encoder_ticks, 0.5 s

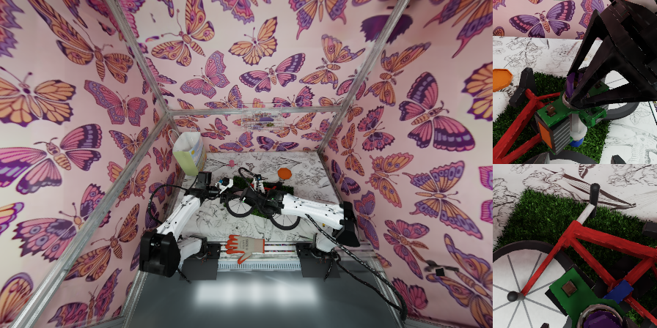R joints 69 93 82 -54 38 53, 233 5 215, 69 9 -71, 11 -99 -2, 43. L joints -10 69 46 -27 70 48, 228 106 235, 7 -97 -24, -100 -7 0, 39. Camera -116 49 883, 64 1 -77, 0 -100 -2
2837,3105,2982,1438,2481,2656,43,1936,2835,2570,1740,2842,2594,39

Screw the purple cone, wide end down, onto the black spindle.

2845,3134,3013,1365,2525,2751,44,1936,2835,2570,1740,2842,2594,39
